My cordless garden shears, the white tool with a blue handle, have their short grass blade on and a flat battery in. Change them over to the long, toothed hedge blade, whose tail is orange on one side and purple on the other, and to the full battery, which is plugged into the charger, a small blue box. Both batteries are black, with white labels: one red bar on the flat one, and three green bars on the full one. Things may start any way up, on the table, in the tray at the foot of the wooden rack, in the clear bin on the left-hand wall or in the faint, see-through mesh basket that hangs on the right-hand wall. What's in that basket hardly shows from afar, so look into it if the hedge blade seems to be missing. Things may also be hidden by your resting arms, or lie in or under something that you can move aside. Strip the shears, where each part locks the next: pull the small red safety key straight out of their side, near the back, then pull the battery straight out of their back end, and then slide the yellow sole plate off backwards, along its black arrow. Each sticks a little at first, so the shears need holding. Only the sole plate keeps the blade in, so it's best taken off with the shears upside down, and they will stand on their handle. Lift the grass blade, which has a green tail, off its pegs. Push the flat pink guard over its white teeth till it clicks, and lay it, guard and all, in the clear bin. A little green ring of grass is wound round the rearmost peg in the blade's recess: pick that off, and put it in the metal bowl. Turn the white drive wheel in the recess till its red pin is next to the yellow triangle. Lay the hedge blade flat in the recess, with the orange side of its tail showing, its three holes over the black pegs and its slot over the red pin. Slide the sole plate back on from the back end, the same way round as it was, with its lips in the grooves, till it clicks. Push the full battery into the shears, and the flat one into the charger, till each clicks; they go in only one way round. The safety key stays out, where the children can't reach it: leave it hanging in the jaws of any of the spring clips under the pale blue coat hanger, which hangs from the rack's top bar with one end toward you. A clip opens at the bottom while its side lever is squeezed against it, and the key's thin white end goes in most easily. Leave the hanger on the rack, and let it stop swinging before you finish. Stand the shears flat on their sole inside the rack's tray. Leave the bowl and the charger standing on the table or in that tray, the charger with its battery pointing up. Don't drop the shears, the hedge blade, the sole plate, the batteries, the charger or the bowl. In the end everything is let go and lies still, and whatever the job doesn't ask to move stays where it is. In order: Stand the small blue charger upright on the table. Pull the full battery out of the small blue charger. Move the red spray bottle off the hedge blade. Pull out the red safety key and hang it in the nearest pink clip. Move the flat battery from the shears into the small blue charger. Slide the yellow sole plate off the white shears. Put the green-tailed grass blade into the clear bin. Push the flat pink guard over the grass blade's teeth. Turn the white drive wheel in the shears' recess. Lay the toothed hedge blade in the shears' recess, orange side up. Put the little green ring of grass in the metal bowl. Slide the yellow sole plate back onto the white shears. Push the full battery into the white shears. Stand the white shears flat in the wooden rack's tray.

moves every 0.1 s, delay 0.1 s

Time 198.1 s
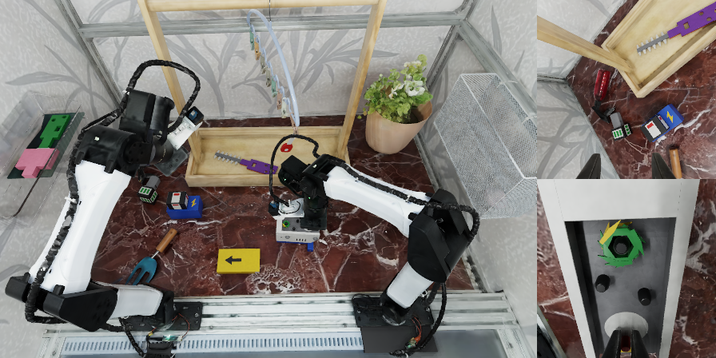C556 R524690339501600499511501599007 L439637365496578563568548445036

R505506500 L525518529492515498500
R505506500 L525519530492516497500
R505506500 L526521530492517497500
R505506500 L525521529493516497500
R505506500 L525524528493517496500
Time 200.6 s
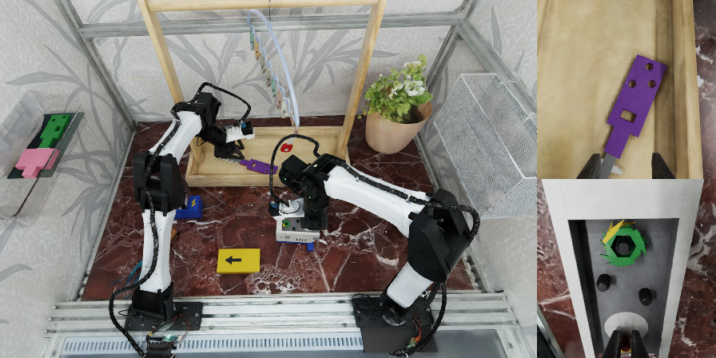C556 R524690339501600498509502600007 L471694408561579507504506400036

R505506499 L505517497495505494500
R505506499 L505514498495504494500
R505506499 L504514497495504494500
R505506499 L503515496494503494500
R505506499 L503516495494503495500
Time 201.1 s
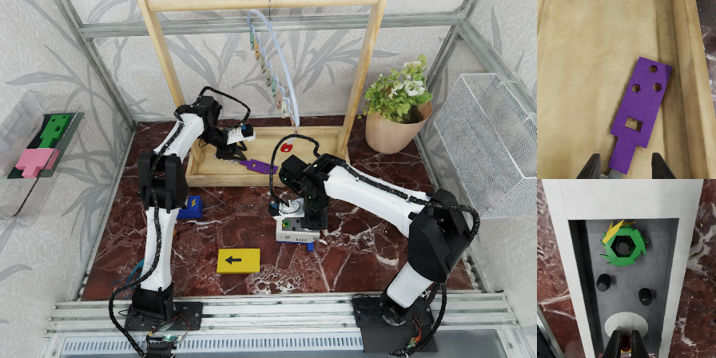C556 R524690339501600498509502600007 L473698410565576504500506400036

R505506499 L502514495494503496500
R505506499 L502511495494502497500
R505506499 L502508494494501497500
R505506499 L501508492494501497500
R505506499 L501508492494501498500
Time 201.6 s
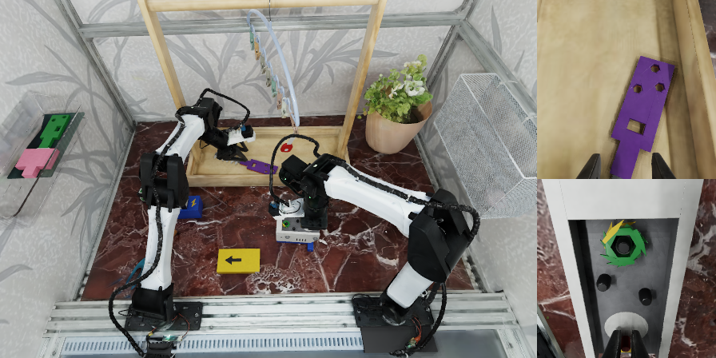C556 R524690339501600498509502600007 L473700410567575503498506400036

R505506499 L501508492494501498500
R505506499 L500509493494501498500
R505506499 L500507495495500499500
R505506499 L500503497
R505506499 L500498499
